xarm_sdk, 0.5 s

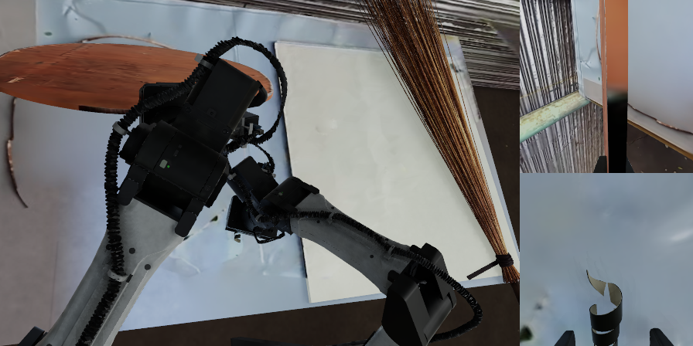R 312 -89 16, 7 -3 -100, -28 -96 1, 47. L 410 125 340, 66 6 -75, -75 -4 -66, 7. Camera 147 203 871, 29 -36 -89, -11 -93 34
right.set_servo_cartesian([312.0, -88.5, 16.0, 179.5, -4.6, -16.3])
right.set_gripper_position(422)
left.set_servo_cartesian([410.1, 124.9, 339.6, -138.6, 0.8, -86.0])
left.set_gripper_position(66)

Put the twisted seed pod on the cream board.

right.set_servo_cartesian([313.3, -87.5, 16.0, 179.8, -4.7, -15.7])
right.set_gripper_position(325)
left.set_servo_cartesian([410.2, 125.2, 339.8, -138.5, 0.8, -85.9])
left.set_gripper_position(0)
